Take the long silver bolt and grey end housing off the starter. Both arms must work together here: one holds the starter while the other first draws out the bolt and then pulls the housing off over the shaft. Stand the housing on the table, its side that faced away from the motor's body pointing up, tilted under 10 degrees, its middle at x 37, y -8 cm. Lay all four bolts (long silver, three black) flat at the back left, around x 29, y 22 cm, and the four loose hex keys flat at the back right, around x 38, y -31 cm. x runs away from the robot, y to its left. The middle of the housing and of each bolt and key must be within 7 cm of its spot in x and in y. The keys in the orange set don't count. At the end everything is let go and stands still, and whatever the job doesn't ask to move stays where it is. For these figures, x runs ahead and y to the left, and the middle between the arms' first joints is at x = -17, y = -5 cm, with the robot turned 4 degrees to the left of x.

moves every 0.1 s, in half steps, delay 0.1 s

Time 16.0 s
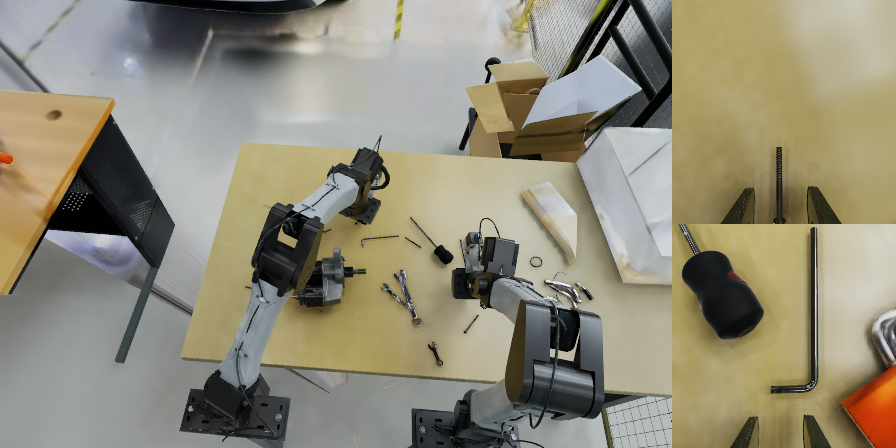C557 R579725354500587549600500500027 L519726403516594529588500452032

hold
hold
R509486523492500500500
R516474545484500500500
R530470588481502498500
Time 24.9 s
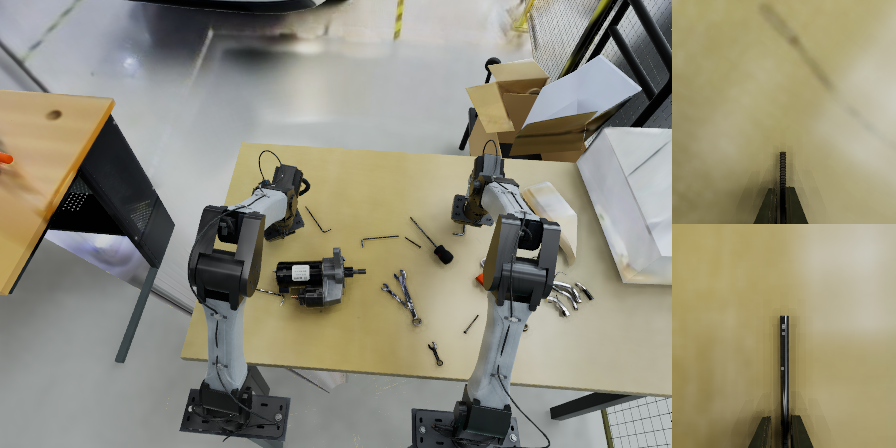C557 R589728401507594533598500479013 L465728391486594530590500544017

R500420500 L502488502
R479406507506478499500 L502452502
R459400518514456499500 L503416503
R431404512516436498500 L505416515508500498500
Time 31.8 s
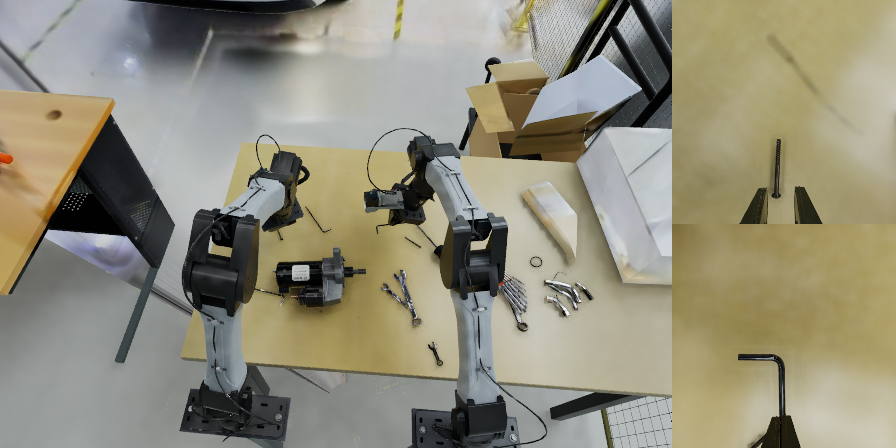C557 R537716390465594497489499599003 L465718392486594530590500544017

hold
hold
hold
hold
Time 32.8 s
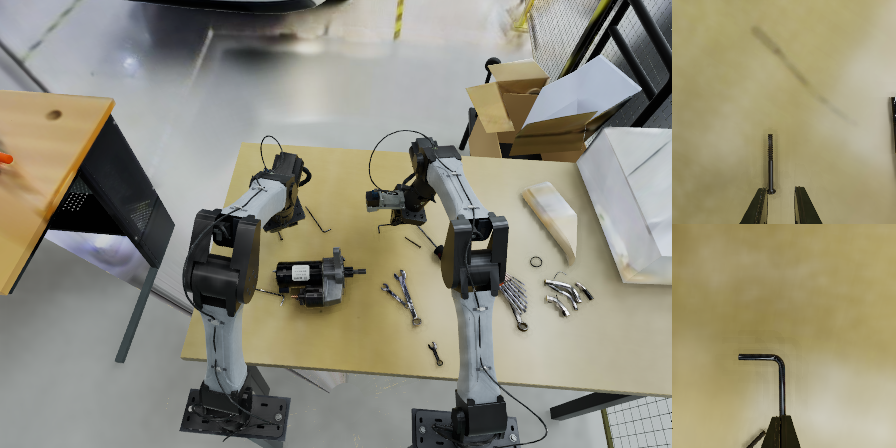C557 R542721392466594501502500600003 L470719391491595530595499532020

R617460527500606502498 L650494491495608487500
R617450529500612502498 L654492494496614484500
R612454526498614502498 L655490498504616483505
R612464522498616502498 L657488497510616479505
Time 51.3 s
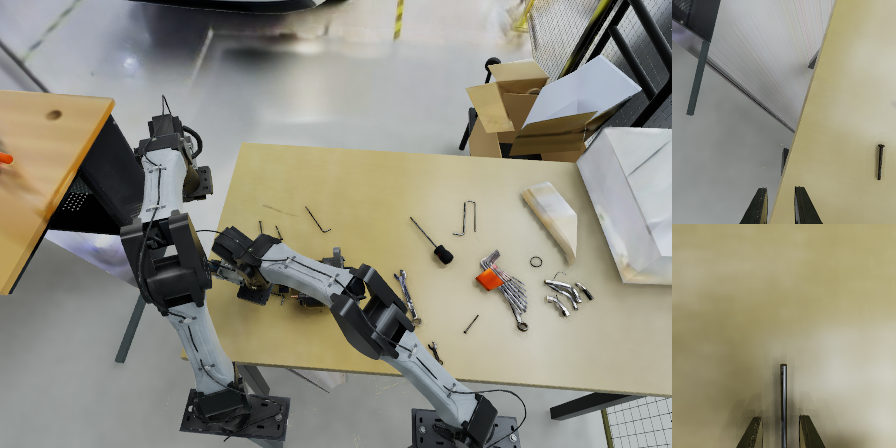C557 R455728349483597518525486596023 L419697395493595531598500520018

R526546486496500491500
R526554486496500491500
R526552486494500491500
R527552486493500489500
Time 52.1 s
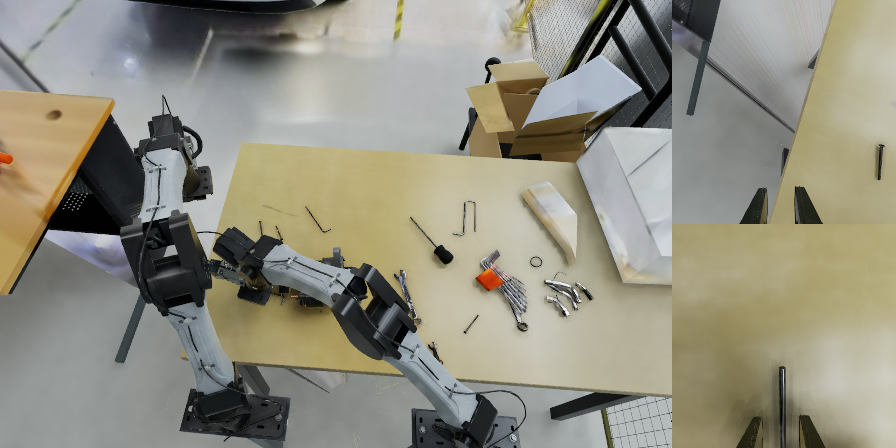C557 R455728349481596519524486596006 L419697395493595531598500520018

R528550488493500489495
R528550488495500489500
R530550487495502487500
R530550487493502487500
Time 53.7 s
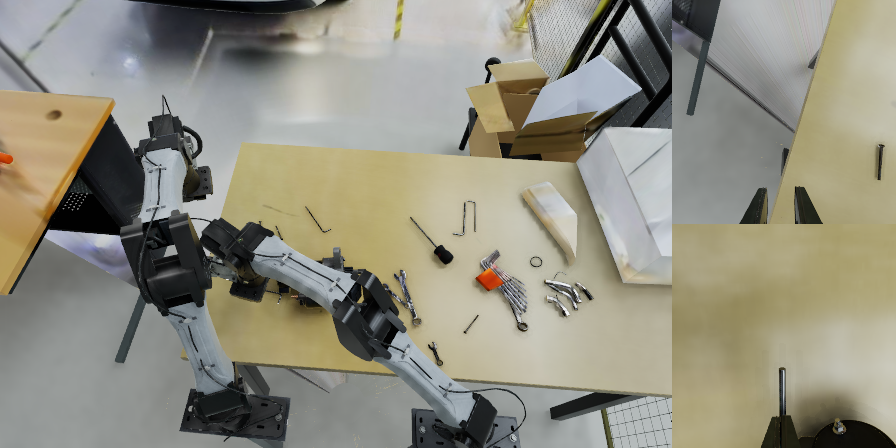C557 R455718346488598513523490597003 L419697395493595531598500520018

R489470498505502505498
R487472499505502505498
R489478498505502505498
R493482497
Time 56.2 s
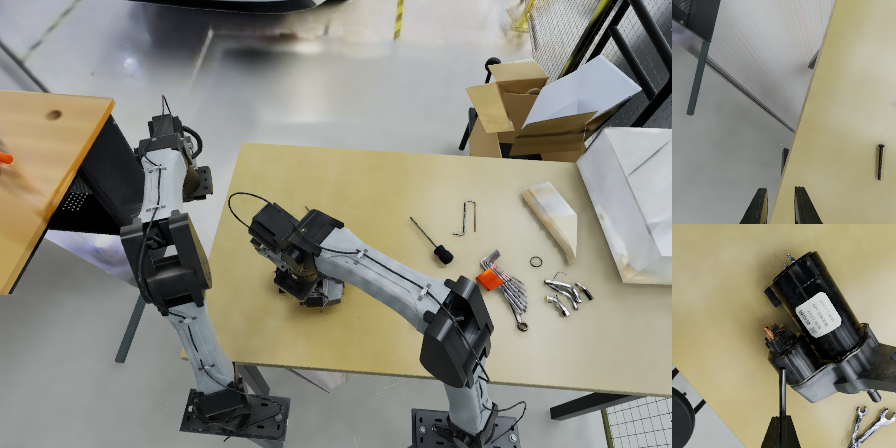C557 R492691341493598521562488578003 L419697395493595531598500520018

R661508568500550498498
R659504567500548500498
R658506565500546498498
R660508564498544498498
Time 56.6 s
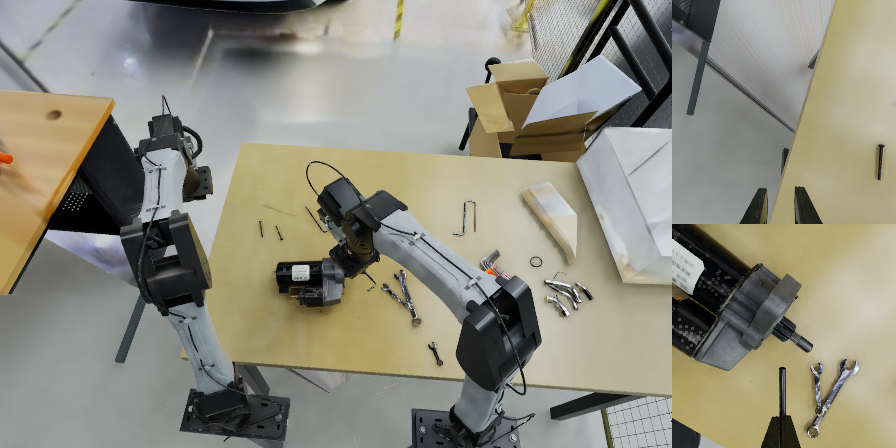C557 R519691352499597522582488556003 L419697395493595531598500520018

R660510562498542498498
R660510562498540498498
R657510559498538498498
R655510559496538501498
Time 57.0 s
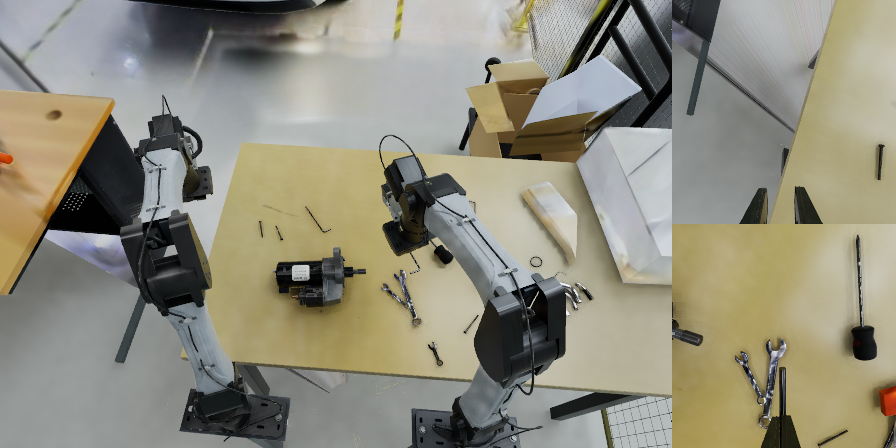C557 R547691362506597522594487532003 L419697395493595531598500520018

R652510566496538501498
R653510576496538501498
R654516572494538501498
R656518571494538501498
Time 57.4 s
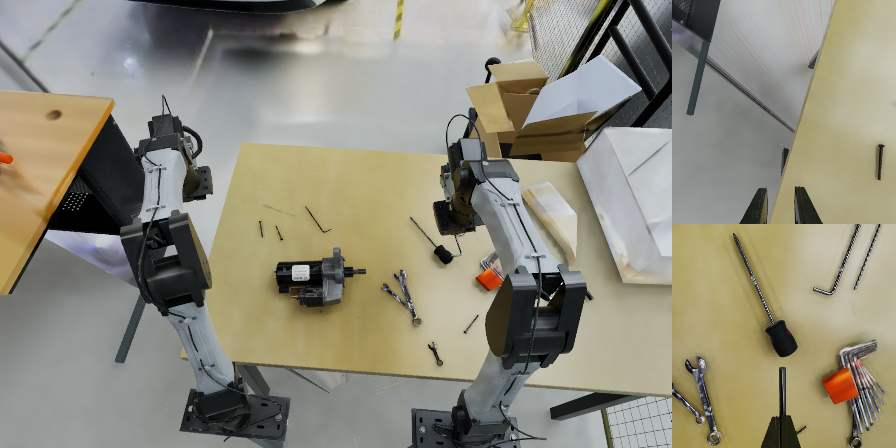C557 R574690372512597521599486506003 L419697395493595531598500520018

R650532575495542503498
R648546581495544503498
R610592586495542503498
R576632589495540503498
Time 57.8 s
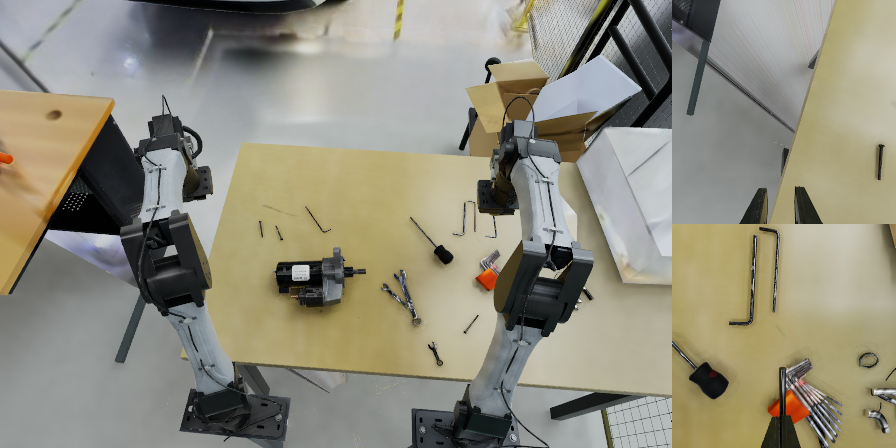C557 R598694384516597518598487483003 L419697395493595531598500520018

R540658585495536503498
R521664581495534503498
R513636559496528501498
R507606541498520500498
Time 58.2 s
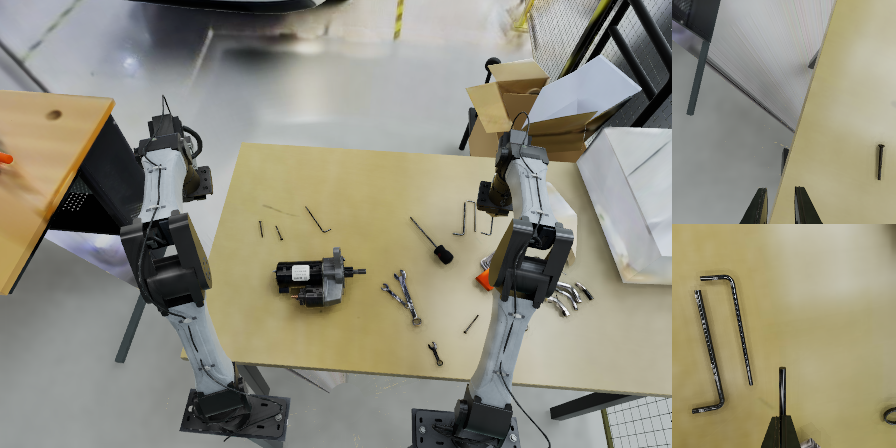C557 R602717396517598512594488467003 L419697395493595531598500520018

R503574524500512500498
R504558518500508500498
R504548507
R502550498492502500498
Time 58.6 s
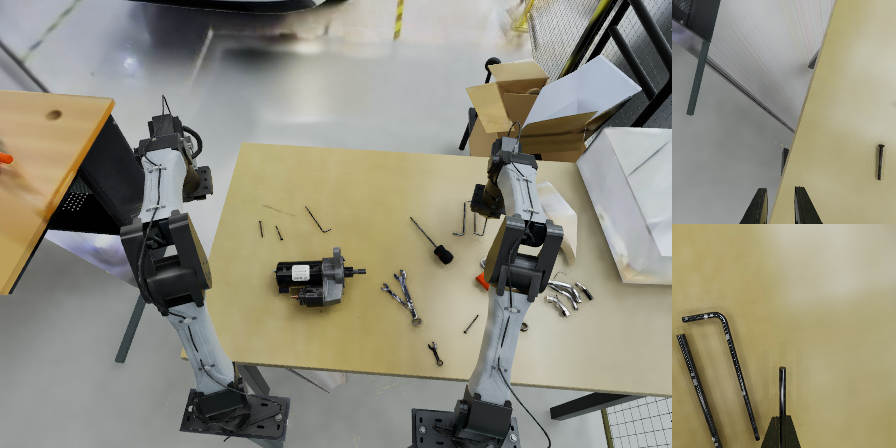C557 R603722400518597515592489463003 L419697395493595531598500520018

R502550498492502500498
R501550496492502500498
R501550494490502500498
R500550492488502501498
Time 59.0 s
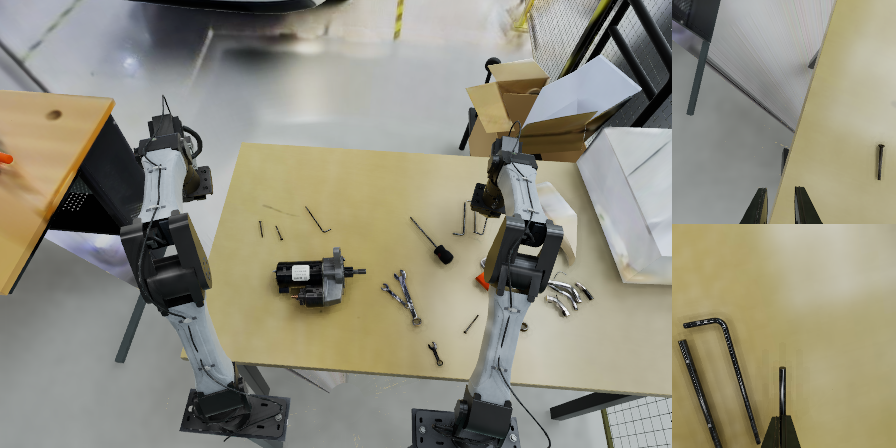C557 R603722400518597516592489462003 L419697395493595531598500520018

R498546492490500500498
R500524498
hold
R501496504
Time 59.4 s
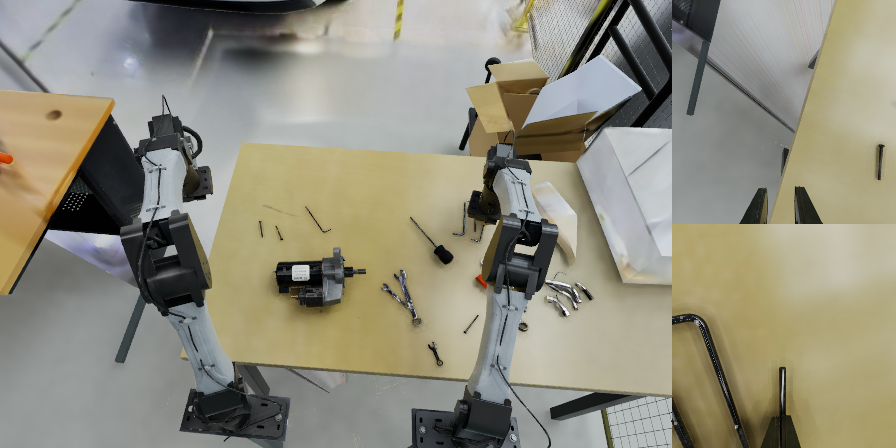C557 R603728399518598511592487462003 L419697395493595531598500520018

R501494504
R501496504
R501496504
hold
hold
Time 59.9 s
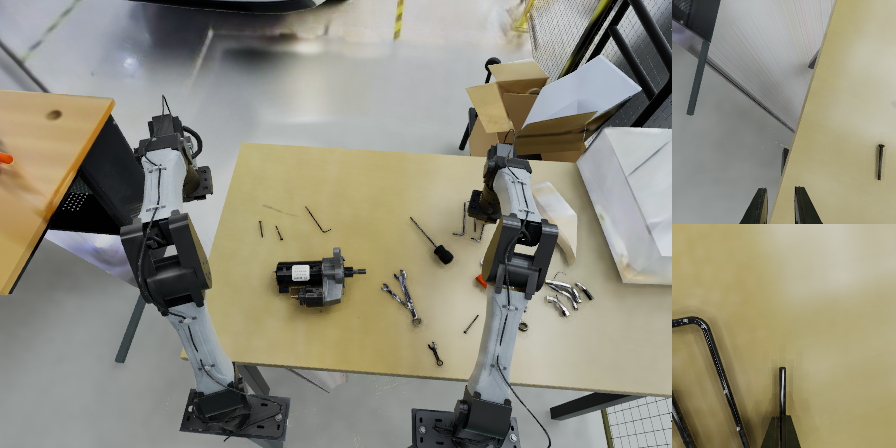C557 R603728399518598511592487462003 L419697395493595531598500520018

hold
hold
R500500500500500500514
R500500500500500500511
R500500500500500500506
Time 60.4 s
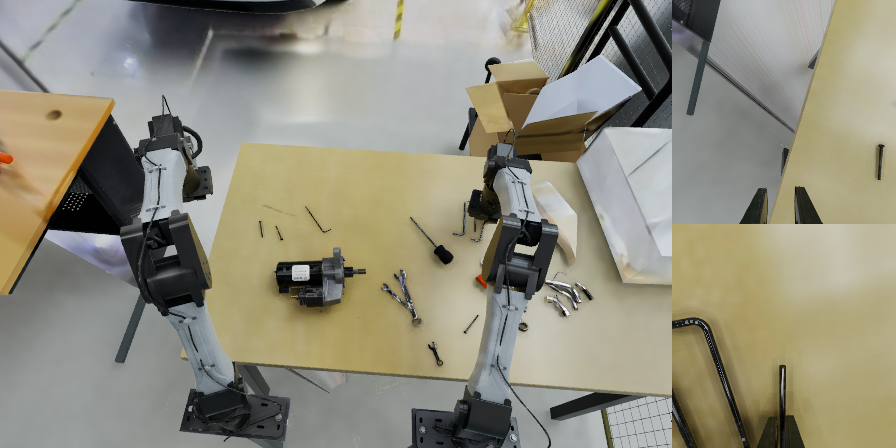C557 R603728399518598511592487462014 L419697395493595531598500520018

hold
hold
hold
R500494500
R500488500
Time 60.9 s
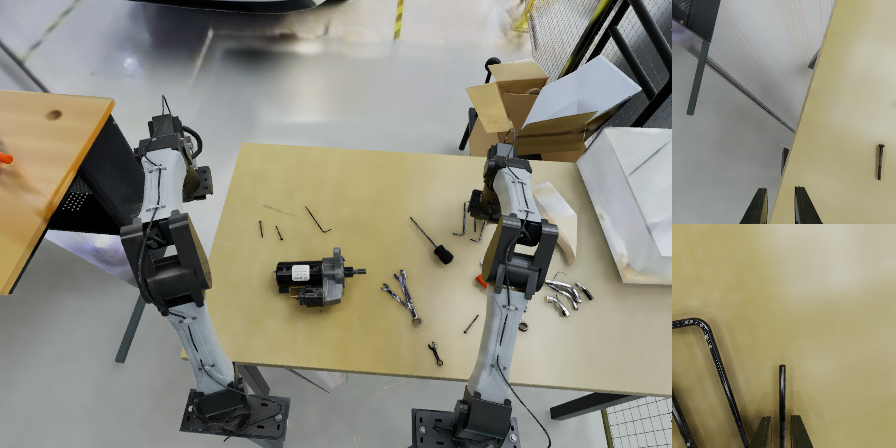C557 R603728399518598511592487462013 L419697395493595531598500520018

R500456500
R500426500
R471426507506492501500
R439444512511486502500
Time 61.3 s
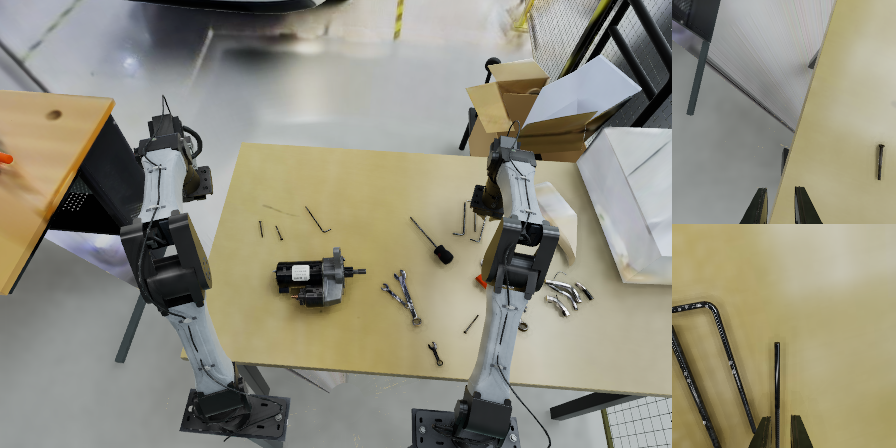C557 R602719399518598511592487463013 L419697395493595531598500520018

R386464503512472506500
R350456499518462508500
R331448497521458510506
R328450494521456512506
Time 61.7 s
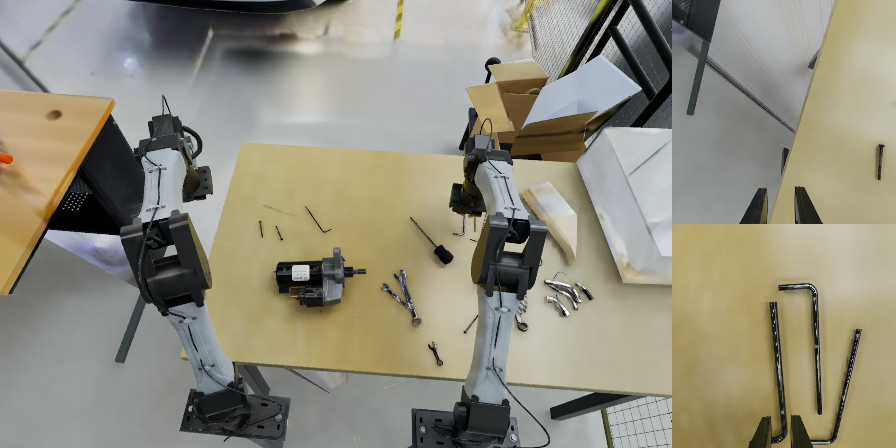C557 R578718401514597520598490481017 L419697395493595531598500520018

R332462491519456512505
R335474486517456513500
R337476486515456513500
R337472486517456513500
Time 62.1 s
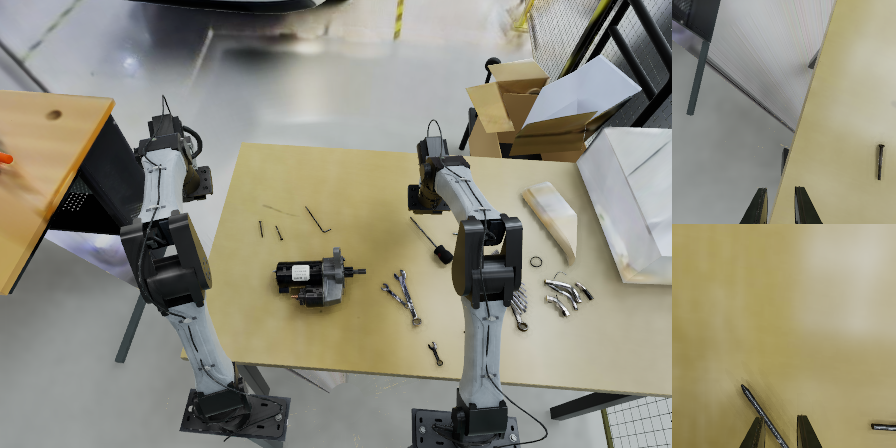C557 R553718401505595530600494501020 L419697395493595531598500520018

R335468488517454513505
R335466488517454513505
R335468488517454513505
R336470492519456512500
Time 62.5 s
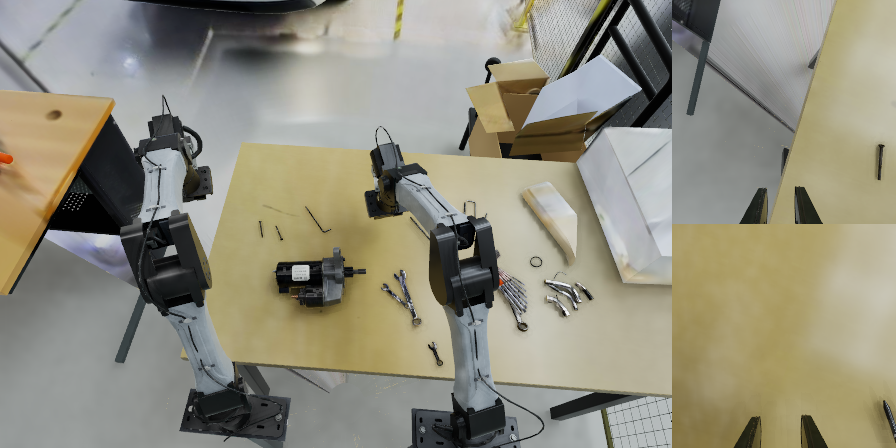C557 R525717400493593537597497524026 L419697395493595531598500520018

R337478496519452512500
R336486502519450512500
R365520500510462510500
R390548496505474505500
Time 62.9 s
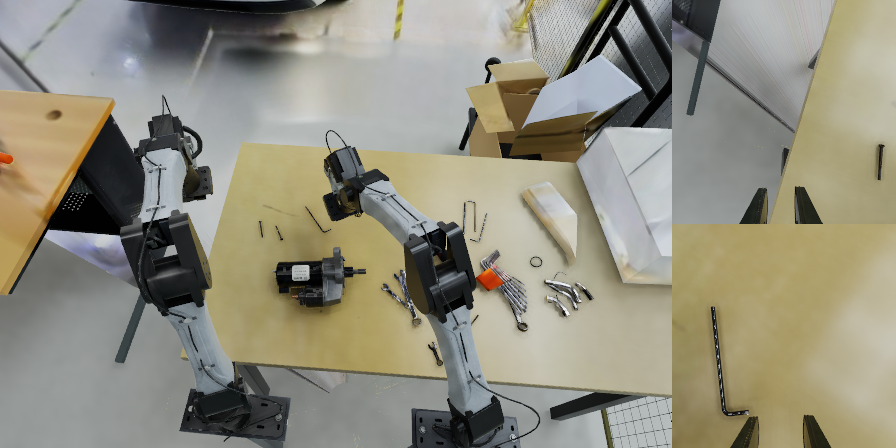C557 R498715401479587544589498546027 L419697395493595531598500520018

R434560497501486504500
R463558500501494504500
R486532503
R498514500
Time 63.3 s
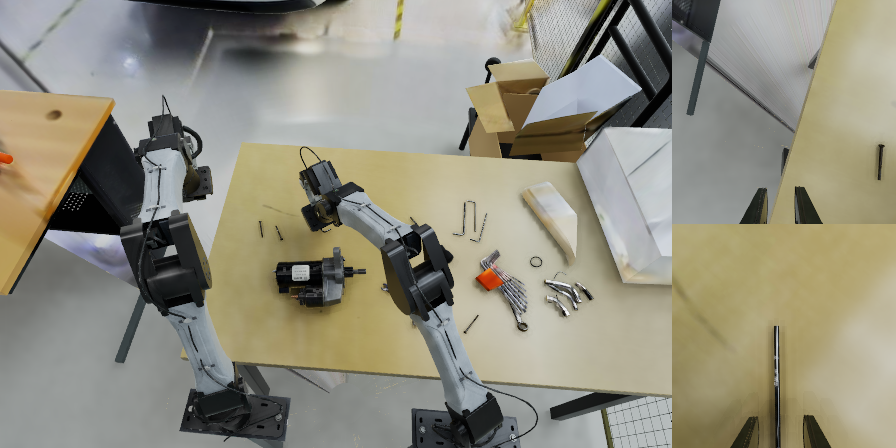C557 R489724401476587544586498551027 L419697395493595531598500520018

R501510496
R503510495
R503510495
R505512493
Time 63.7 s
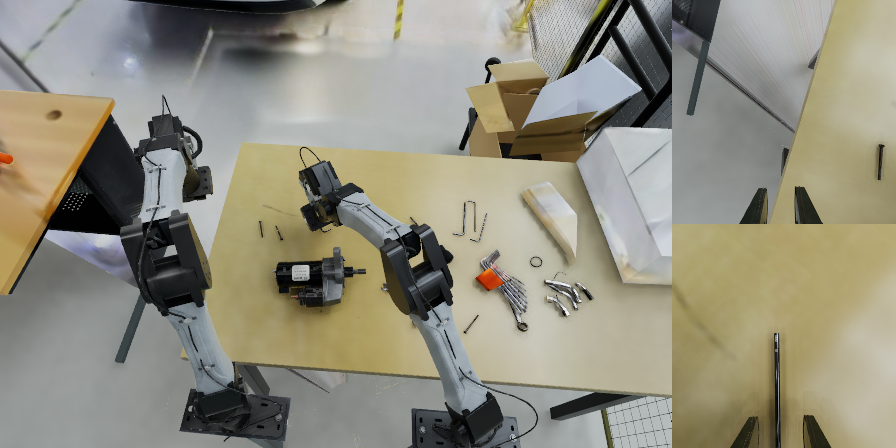C557 R489724401475586545586498551027 L419697395493595531598500520018

R505510493
R503504495
hold
hold
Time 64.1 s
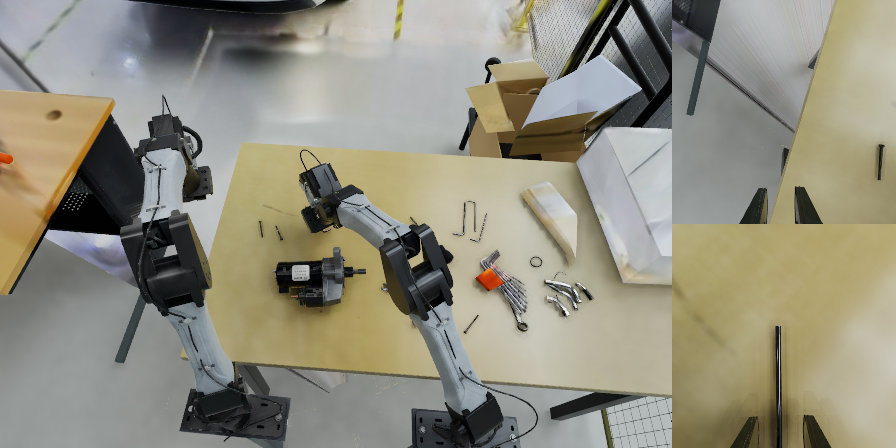C557 R489726400475587543586499551027 L419697395493595531598500520018

hold
R500496500
R500496502
R500496502
R498494502
R498494500
R498494502
R500494502
R500494502
R498494502
R498496502
R498494502
R500496502
R498496502
R498496502
R503498495
R506502488
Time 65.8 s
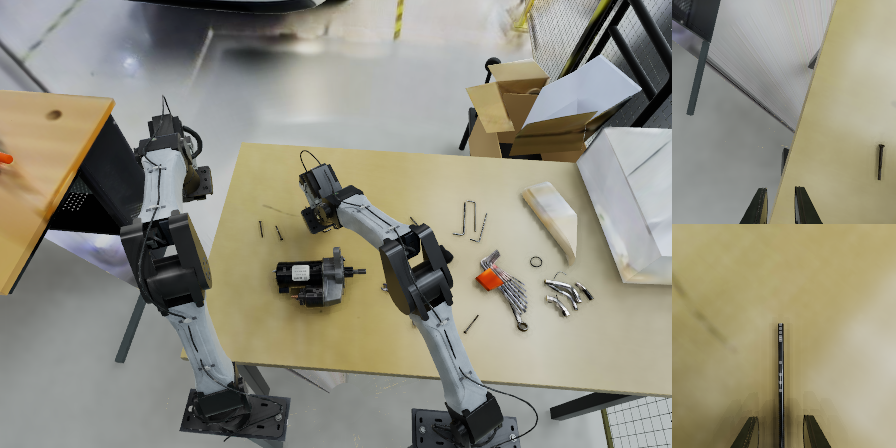C557 R489726400475587543586499551027 L418697395493595531598500520018

R509512486
R511510483
R509508486
R510516481
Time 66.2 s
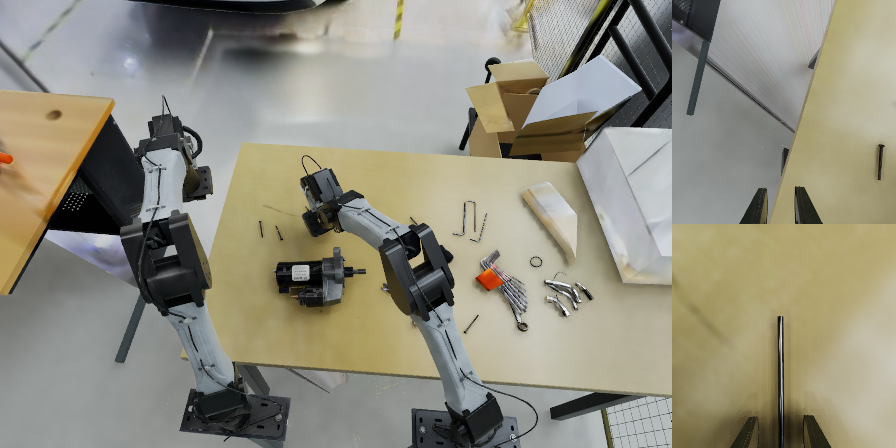C557 R490728399474586544586499551027 L418697395493595531598500520018

R511522483
R513530483495500497500
R513536483493500495500
R511544483493500495500
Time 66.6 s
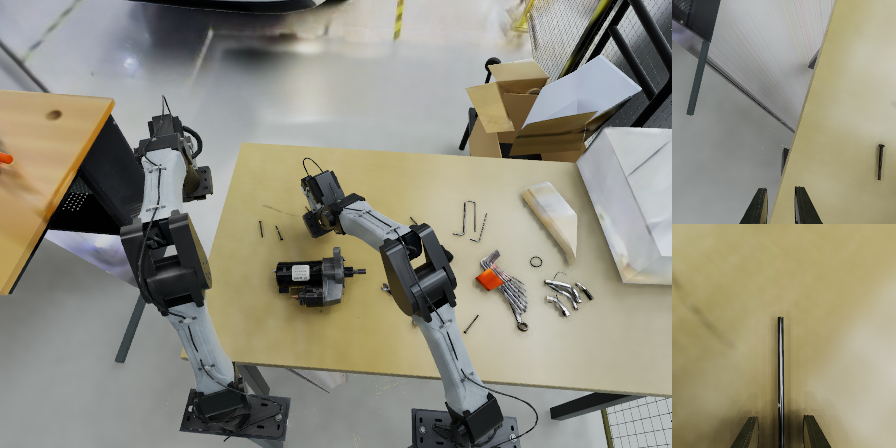C557 R490728399473585546586499551027 L418697395493595531598500520018

R510544481493500495500
R512544481490500494500
R514544478490500494500
R514542478490500494500
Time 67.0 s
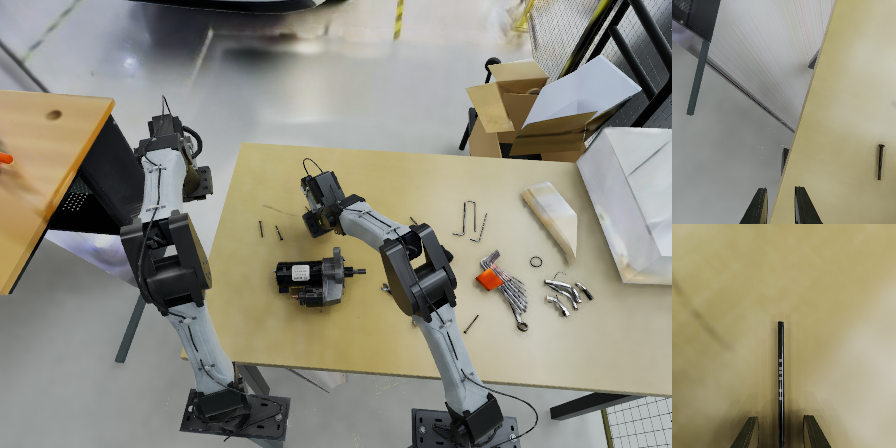C557 R489728399472584547586500551027 L418697395493595531598500520018

R514544478490500492472
R514544478490500492472
R516542480490500492493
R516542480490500492500
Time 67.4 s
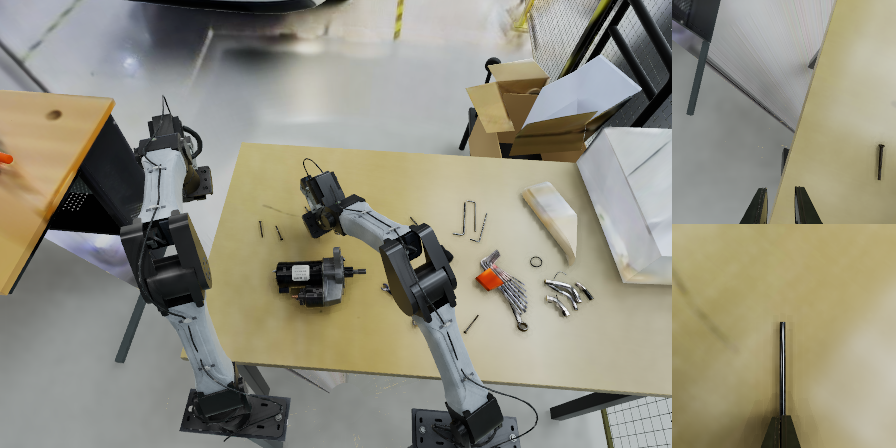C557 R489728399471584546586501552003 L418697395493595531598500520018

R516542480490500492500
R516542480490500492500
R508514492490500492498
R499488506490500492498
R500458510494500493498
R498440519
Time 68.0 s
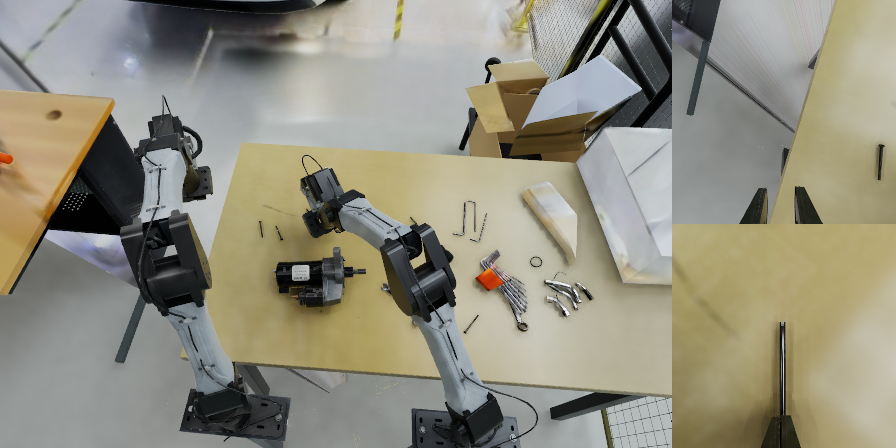C557 R490726398475588541586501552003 L418697395493595531598500520018

R517430521
R534424525507500503498
R549438528509500502498
R554440531512500506498
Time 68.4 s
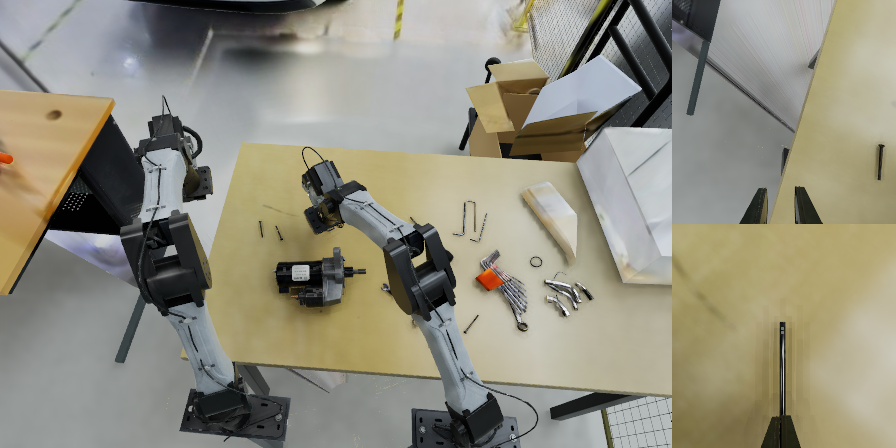C557 R494724398477590538586500551003 L418697395493595531598500520018

R534440523513498505498
R513452511509496504498
R499462504507494505498
R495466503507494505498
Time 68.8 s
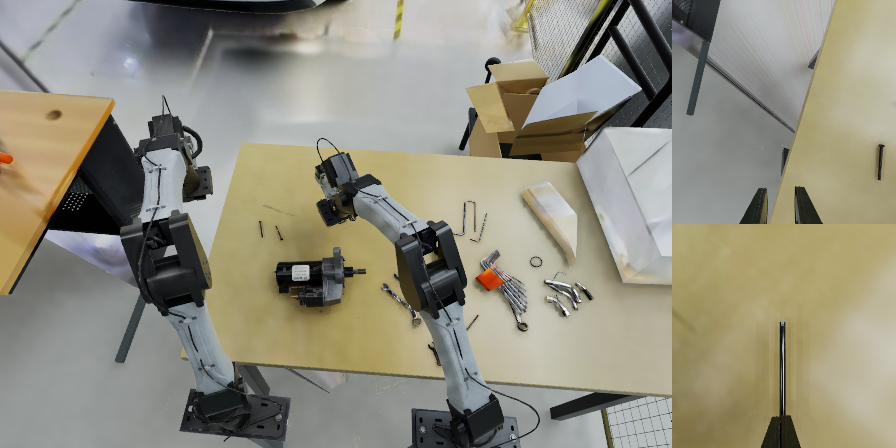C557 R499720401477589540587500550003 L418697395493595531598500520018

R494466501507496503498
R495466503507496503498
R497468503507496503498
R497474503505498503498
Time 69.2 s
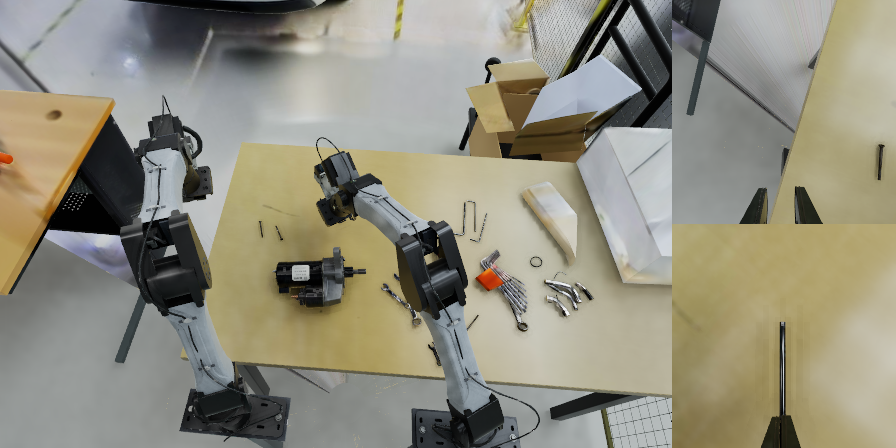C557 R499718401476588541586500551003 L418697395493595531598500520018

R498486500
R498500500
R500506500
R500506500
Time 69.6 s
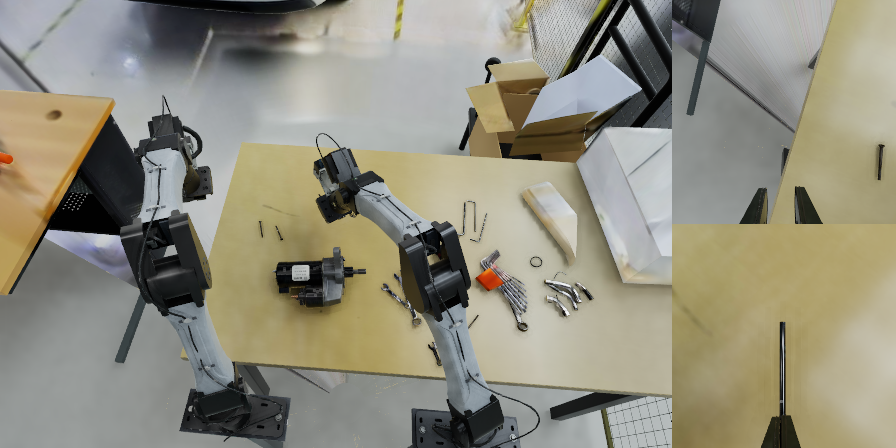C557 R498715401474587543586500552003 L418697395493595531598500520018

R500506500
R500506500
R500506500
R500506500
R500506500
R500506500
R500506500
R500506500
R502506500
R500504500
R500506500
R500506500
R502504500
R531488503500510500498 L519506483502520500508
R561472509500520500498 L538512467503542497508
R616462515500538500498 L568520439505572495517
R658442526504552501498 L588508429513596493513
R681438531508562500498 L601500422517610492519
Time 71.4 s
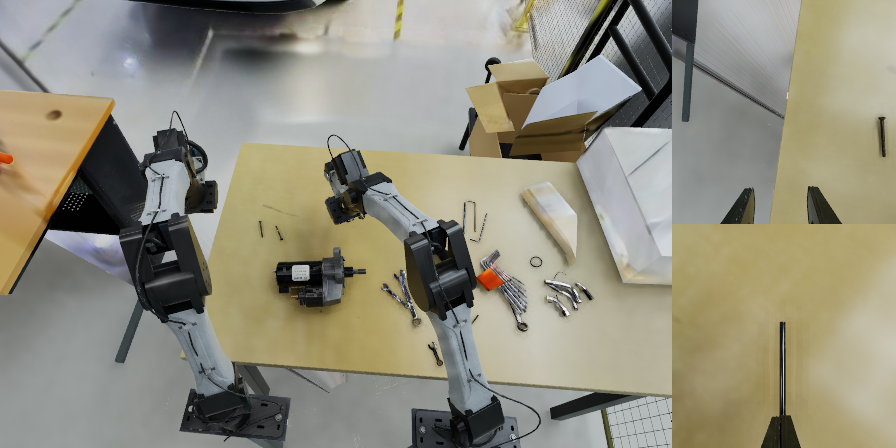C557 R511717402480589542591501541003 L425703387504595530600498495038

R686450532508564500498 L607504422519618492513
R682466526506564499498 L612510423521622491519
R679478521504564499498 L614514423523626491513
R679478521506564499498 L616514422522626489519
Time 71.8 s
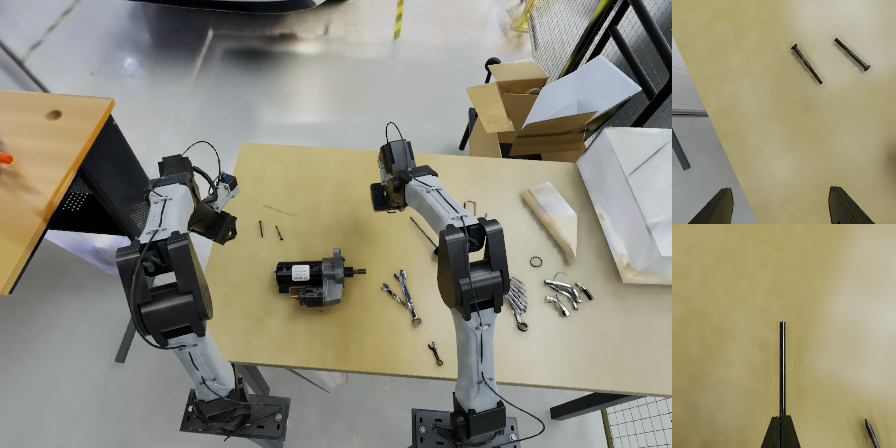C557 R541714406495588546600501509003 L439707374525594525583493444063

R679470521508564498498 L621512419524628488513
R679474521507568496498 L619512420522624487518
R679480521507572496498 L613512419522620487512
R647512522507552496498 L592506436522598487511
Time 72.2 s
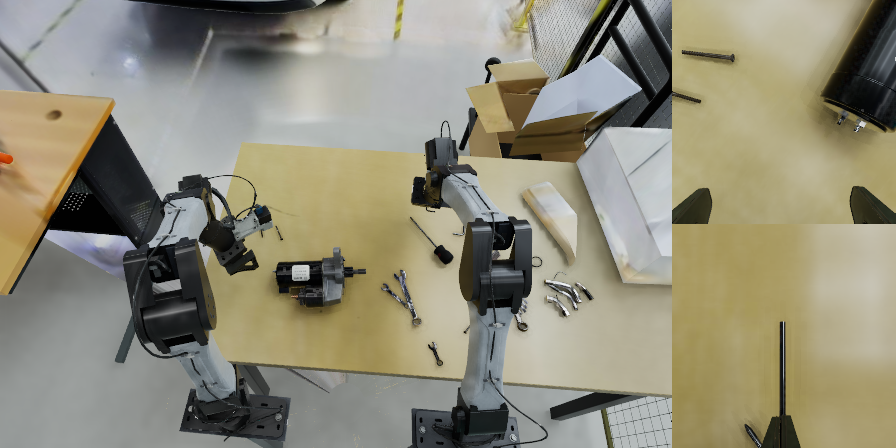C557 R569713409511588546597501476003 L455712362541591509536493407087

R614552523505532497498 L572502449520578489505
R568584511499516496498 L546492469516550490500
R536596498493508497498 L532488478510530491500
R518582488491504498498 L523488484508516492500
